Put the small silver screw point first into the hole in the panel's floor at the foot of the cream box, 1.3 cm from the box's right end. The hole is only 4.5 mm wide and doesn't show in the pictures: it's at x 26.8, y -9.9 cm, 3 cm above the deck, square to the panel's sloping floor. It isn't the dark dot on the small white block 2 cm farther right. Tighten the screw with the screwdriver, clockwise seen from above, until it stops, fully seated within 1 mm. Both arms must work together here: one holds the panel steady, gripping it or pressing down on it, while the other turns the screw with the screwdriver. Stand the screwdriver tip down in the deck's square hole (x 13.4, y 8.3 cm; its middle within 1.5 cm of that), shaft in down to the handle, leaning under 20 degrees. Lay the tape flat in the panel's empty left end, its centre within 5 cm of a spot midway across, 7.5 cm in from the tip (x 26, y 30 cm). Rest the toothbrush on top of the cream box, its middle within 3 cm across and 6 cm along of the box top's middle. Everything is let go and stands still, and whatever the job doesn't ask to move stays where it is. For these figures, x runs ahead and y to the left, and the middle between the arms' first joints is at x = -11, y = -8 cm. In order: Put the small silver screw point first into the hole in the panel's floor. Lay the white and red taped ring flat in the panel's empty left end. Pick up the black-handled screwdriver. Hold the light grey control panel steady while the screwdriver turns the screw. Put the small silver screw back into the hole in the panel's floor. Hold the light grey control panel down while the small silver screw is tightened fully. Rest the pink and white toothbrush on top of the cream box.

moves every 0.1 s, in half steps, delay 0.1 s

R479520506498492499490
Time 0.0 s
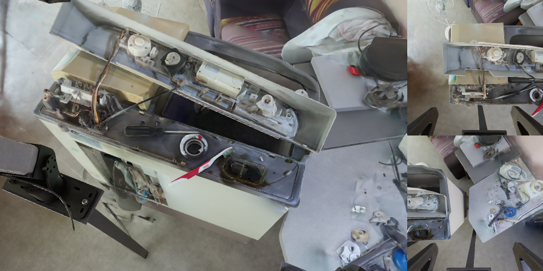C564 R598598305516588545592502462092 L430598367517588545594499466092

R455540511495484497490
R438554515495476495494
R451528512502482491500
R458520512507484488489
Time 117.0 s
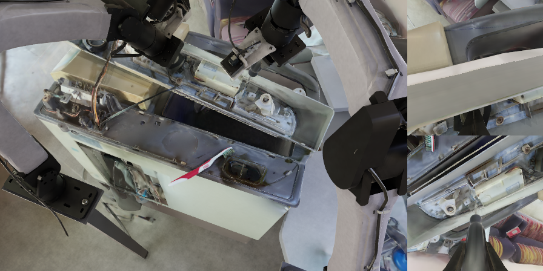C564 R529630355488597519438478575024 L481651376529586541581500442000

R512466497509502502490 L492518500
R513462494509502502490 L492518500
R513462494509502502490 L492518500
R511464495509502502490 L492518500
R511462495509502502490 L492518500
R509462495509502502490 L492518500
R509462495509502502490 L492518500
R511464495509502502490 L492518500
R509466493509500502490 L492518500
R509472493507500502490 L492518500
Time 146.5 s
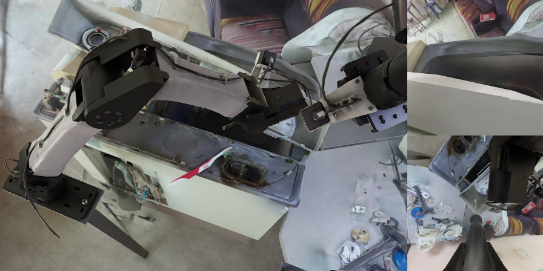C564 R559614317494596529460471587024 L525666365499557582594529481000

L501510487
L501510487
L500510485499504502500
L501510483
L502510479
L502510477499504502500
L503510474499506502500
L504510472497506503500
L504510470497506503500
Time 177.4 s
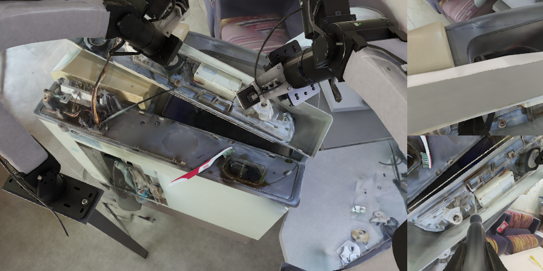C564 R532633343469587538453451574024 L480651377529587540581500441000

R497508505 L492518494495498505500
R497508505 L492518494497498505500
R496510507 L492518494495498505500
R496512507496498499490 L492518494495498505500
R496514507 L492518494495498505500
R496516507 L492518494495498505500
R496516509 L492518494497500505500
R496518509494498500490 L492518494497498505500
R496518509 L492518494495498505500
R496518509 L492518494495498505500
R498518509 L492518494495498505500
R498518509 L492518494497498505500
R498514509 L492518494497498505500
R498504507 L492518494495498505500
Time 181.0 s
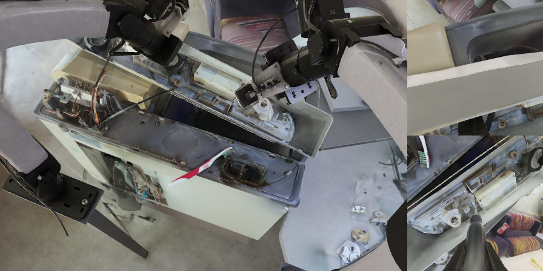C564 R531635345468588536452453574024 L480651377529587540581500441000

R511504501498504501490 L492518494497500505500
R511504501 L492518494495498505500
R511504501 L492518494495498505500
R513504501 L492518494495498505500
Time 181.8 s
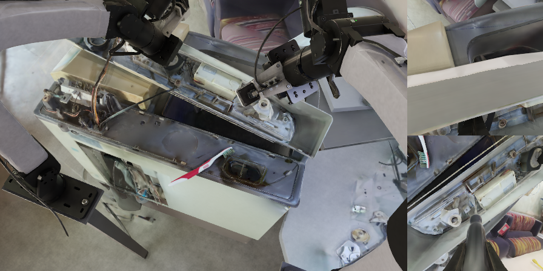C564 R532636345467588536453452575024 L480651377529587540581500441000

R511504501 L492518494495498505500
R510504499 L492518494495498505500
R510504499 L492518494497500505500
R508504500 L492518494497498505500
R506504498 L492518494495498505500
R504504499 L492518494495498505500
R503504497 L492518494495500505500
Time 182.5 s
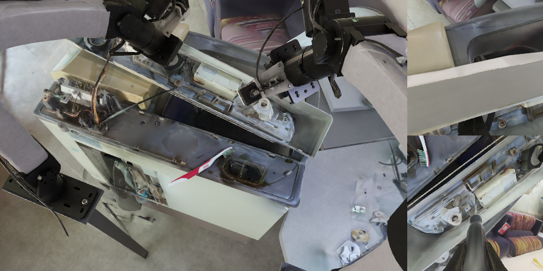C564 R533636345467588536454452575024 L480651377529587540581500441000

R503504497 L492518494495498505500
R503504497 L492518494495498505500
R501502496 L492518494495498505500
R501502496 L492518494497500505500
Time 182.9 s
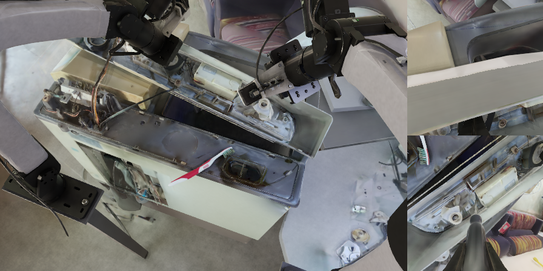C564 R533636346469588536454453575024 L480651377529587540581500441000

R501502498 L492518494497500505500
L492518494495498505500
L492518494495498505500
L492518494495498505500
R501500498 L492518494495498505500
R501498496 L492518494497498505500
R501496496502502499490 L492518494497500505500
R501494496 L492518494495500505500
R503492495 L492518494495498505500
R503488495 L492518494495498505500
R503486495 L492518494495498505500
R502484493504502499490 L492518494495498505500
R503484495 L492518494495498505500
R503484497 L492518494495498505500
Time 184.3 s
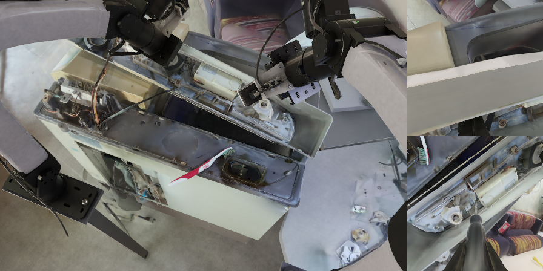C564 R533636345469588537454452575024 L480651377529587540581500441000

R502484499 L492518494495498505500
R502482501 L492518494497498505500
R501482504 L492518494497498505500
R502484506 L492518494495498505500
R500484508 L492518494495498505500
R501484510 L492518494497498505500
R501484512 L492518494495498505500
R500486515 L492518494495498505500
R500486515 L492518494495500505500
R500484515 L492518494497500505500
R500484515 L492518494497498505500
R500484515 L492518494495498505500
R497486513 L492518494495498505500
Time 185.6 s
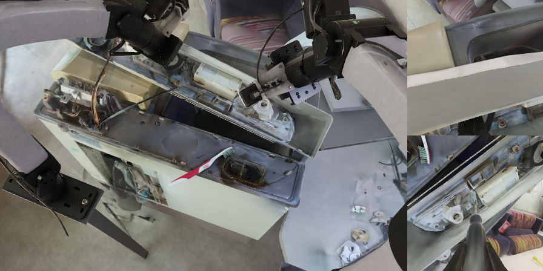C564 R534636345470588536454453575024 L480651377529587540581500441000

R497486511 L492518494497498505500
R496490507 L492518494497500505500
R495492505 L492518494495498505500
R497496503 L492518494495498505500
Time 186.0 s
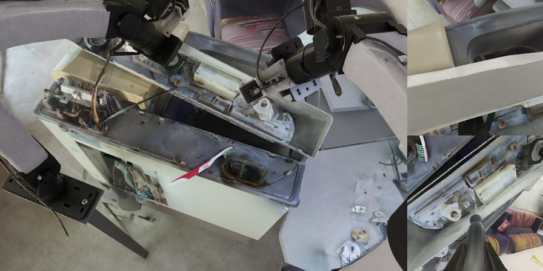C564 R534635346470588537454453575024 L480651377529587540581500441000

L492518494495498505500
L492518494495500505500
L492518494495500505500
L492518494495498505500
L492518494495498505500
R498498499 L492518494497498505500
R498496499 L492518494497500505500
R498494499 L492518494495498505500
R499494498 L492518494495498505500
R499492496502500501490 L492518494495498505500
R498492494 L492518494497500505500
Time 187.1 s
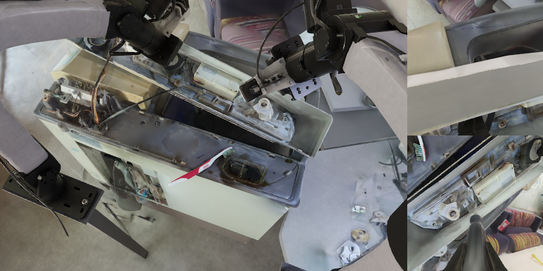C564 R534634347470588538454452575024 L480651377529587540581500441000

R497492497 L492518494495498505500
R497492497 L492518494495498505500
R496492499502498501490 L492518494495498505500
R496492499 L492518494495498505500
R494492502 L492518494495500505500
R494492502 L492518494497500505500
R493492504 L492518494495498505500
R495496504 L492518494495498505500
R495498504 L492518494495498505500
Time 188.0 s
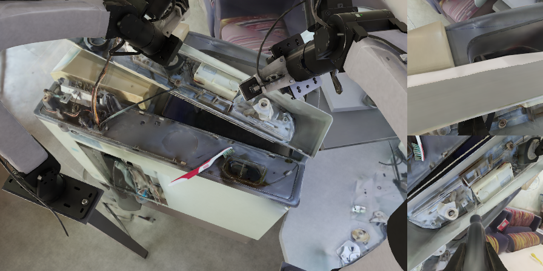C564 R534633347470587538455452575024 L480651377529587540581500441000

R495500504 L492518494497498505500
R493500506 L492518494495500505500
R493500506 L492518494495498505500
R492500502 L492518494497500505500
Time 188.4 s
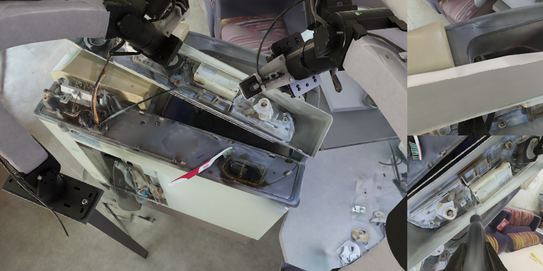C564 R534633348470587539455451575024 L480651377529587540581500441000

R494500500 L492518494495500505500
R494500500 L492518494495498505500
R494500500 L492518494495498505500
R494500500 L492518494497498505500
R494500500 L492518494497498505500
R494500500 L492518494495500505500
R496500499 L492518494495498505500
R496500499 L492518494495498505500
R496500499 L492518494497500505500
R496498499 L492518494497498505500
R496500499 L492518494495498505500
R496500499 L492518494495498505500
L492518494495498505500
L492518494497498505500
L492518494497500505500
R496502501 L492518494495498505500
R496504501 L492518494495498505500
R494506502499498502490 L492518494495498505500
R494508502 L492518494495500505500
R494508502 L492518494497498505500
R495508504 L492518494495498505500
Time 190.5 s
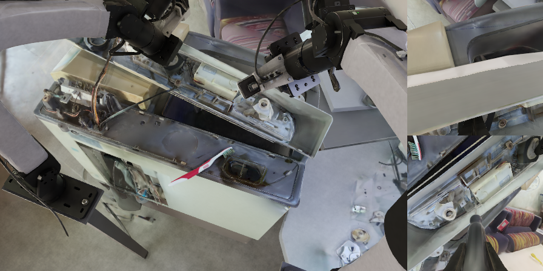C564 R533634348470587538454452575024 L480651377529587540581500441000

R495506504501498502490 L492518494495498505500
R497506505 L492518494495500505500
R497506505500498500490 L492518494495498505500
R497506505 L492518494497500505500
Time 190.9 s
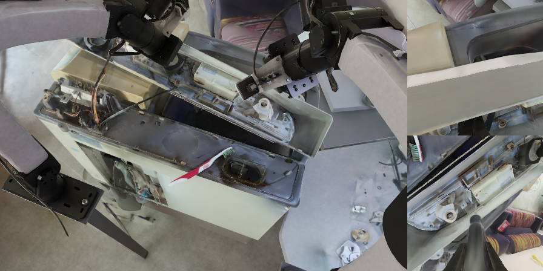C564 R533635348470588537454452575024 L480651377529587540581500441000

R498506507 L492518494495498505500
R500502508 L492518494495500505500
R504500507 L492518494495498505500
R504500507 L492518494495498505500
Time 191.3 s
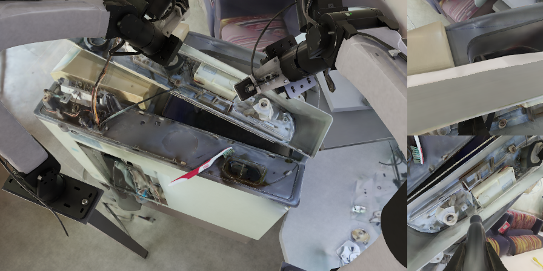C564 R532636348470588536453453575024 L480651377529587540581500441000

R504500507 L492518494495500505500
R504500507 L492518494495500505500
R504500507 L492518494495498505500
R504500507 L492518494495498505500
R502500508 L492518494495498505500
R502500508 L492518494497500505500
R502500508 L492518494495500505500
R502500508 L492518494495500505500
R502500506 L492518494495498505500
R502500506 L492518494495498505500
R500500506 L492518494495498505500
R499500504 L492518494495498505500
R499500504 L492518494497500505500
R499500504 L492518494497500505500
R499500504 L492518494495498505500
R499500504 L492518494495498505500
R499500504 L492518494495498505500
R499500504 L492518494497498505500
R500500506 L492518494497498505500
R502500506 L492518494497500505500
R502500506 L492518494495498505500
R504500507 L492518494495498505500
R504500507 L492518494495498505500
R505500509 L492518494497500505500
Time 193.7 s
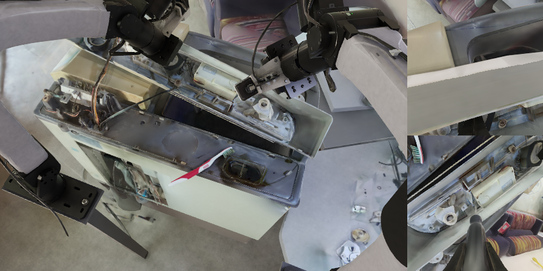C564 R532636348469588536453453575024 L480651377529587540581500441000

R505500509500502500490 L492518494495498505500
R505498509 L492518494495498505500
R505500509 L492518494497498505500
R505500509 L493518491495500505500
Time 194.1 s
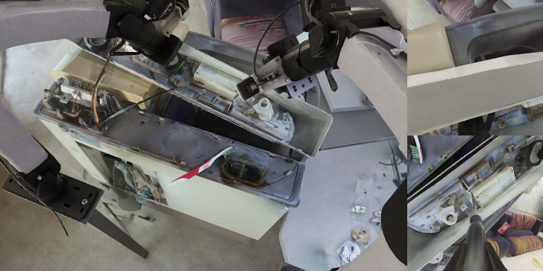C564 R532636348468588536454453575024 L480651377529587540581500441000

R507498509 L493518491495500504500
R507498509501504498490 L493518491495500504500
R508498508 L493518491495500505500
R509500510 L493518491495500504500
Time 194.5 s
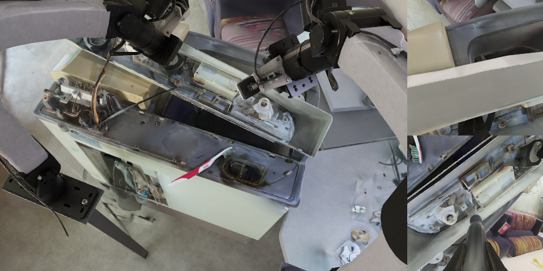C564 R533636349468588536454453575024 L480651377529587540581500441000

R509500510 L493518491495500504500
R511500509 L493518491495500504500
R511500509501504496490 L493518491495500504500
R509500510501504496490 L493518491495500505500
R509500510501504496490 L493518491495500504500
R509498510501504496490 L493518491495500504500
R509498510501504496490 L493518491495500504500
R508500508501504496490 L493518491495500504500
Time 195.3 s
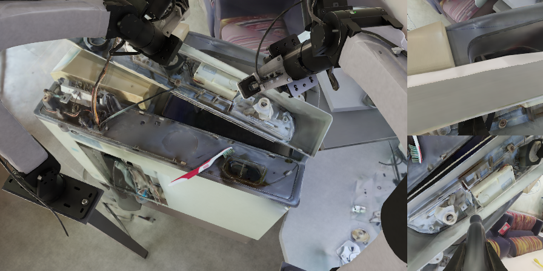C564 R533636349467588535455453575024 L480651377529587540581500442000

R508498508503504495490 L493518491495500504500
R508500508503504495490 L493518491495500504500
R508500508503504495490 L493518491495500504500
R508500508501504496490 L493518491495500505500
R508500508503504495490 L493518491495500505500
R508500508503504495490 L493518491495500504500
R508500508501504496490 L493518491495500504500
R508498508503504495490 L493518491495500504500
R508498508503504495490 L493518491495500504500
R508498508503504495490 L493518491495500504500
R508496508503504495490 L493518491495500504500
R510496507503504495490 L493518491495500504500
R510496506503504495490 L493518491495500504500
R510494506503504495490 L493518491495500504500
R510494506503504495490 L493518491495500504500
R510494506503504495490 L493518491495500504500
R510494506503504495490 L493518491495500504500
R510494506503504495490 L493518491495500504500
R510494506503504495490 L493518491495500504500
R508494506503504497490 L493518491495500504500
R507494504 L493518491495500504500
R507494504 L493518491495500505500
R504496501 L493518491495500504500
R502494493 L493518491495500504500
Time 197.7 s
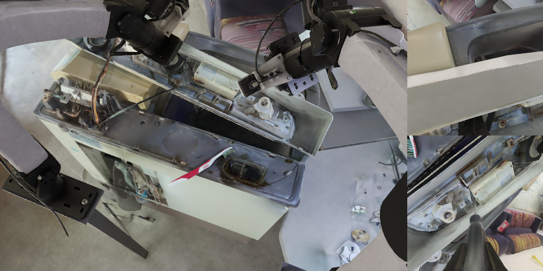C564 R534636351469587538455452575024 L480651377529587541581500442000

R502494493 L493518491495500505500
R500494494 L493518490495500505500
R500494494 L493518491495500504500
R500494494 L493518491495500504500
R502496493 L493518490495500504500
R502496493 L493518491495500504500
R502496493 L493518490495500505500
R503496495 L493518490495500504500
R502496493 L493518491495500504500
R502496491 L493518491495500504500
R504496491 L493518491495500504500
R504496491 L493518491495500504500
R505496488 L493518491495500504500
R504496486 L493518491495500504500
R504496486 L493516491495500504500
R506496484 L493518490495500504500
R506496484 L493518491495500504500
R507496481 L493518491495500504500
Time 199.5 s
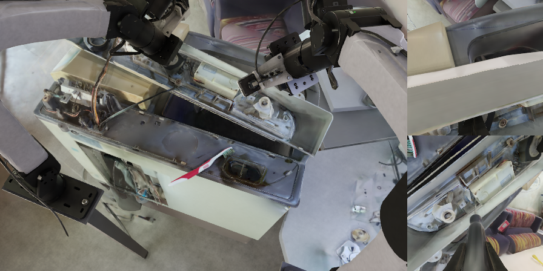C564 R534636351469587538455452575024 L480651377529587541581500442000

R505498482 L493518490495500504500
R505502482 L493518490495500505500
R503506481 L493518490495500505500
R497512476492498500490 L491518490495500505500
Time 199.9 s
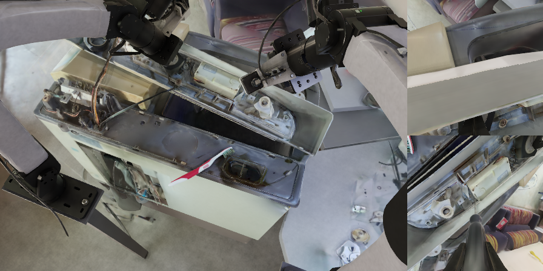C564 R535634351470586540456450575024 L480651377529587541581500442000

R497514476492498500490 L491518490495500505500
R497514476492498500490 L491518490495500505500
R498514478492498500490 L491518490495500505500
R496512480492498500490 L491518490495500504500
R496512485494498500490 L491518490495500504500
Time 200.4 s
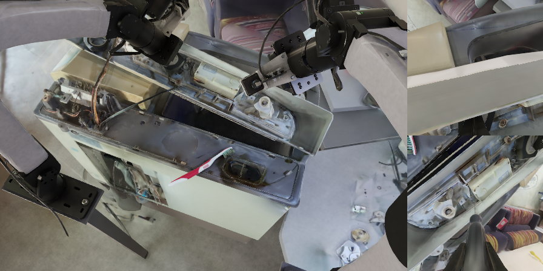C564 R535634350470587540456450575024 L480651377529587541581500442000

R496512487494498500490 L493518490495500505500
R497510488494498500490 L493518490495500505500
R498504492 L491518490495500505500
R496502493 L491518490495500505500
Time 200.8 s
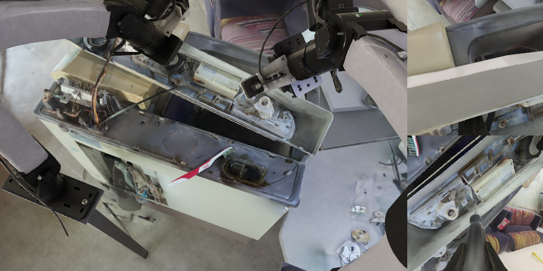C564 R535635349470587539456451575024 L480651377529587541581500442000

R496502493 L491518490495500505500
R497502497 L491518490495500504500
L491516490495500504500
L493518490495500505500
L493518490495500505500
L493518490495500504500
L491518490495500505500
L493518490495500505500
L493518490495500505500
L493516490495500504500
R498502499 L491518490495500505500
R496502499 L493518490495500505500
R496502501 L493518490495500505500
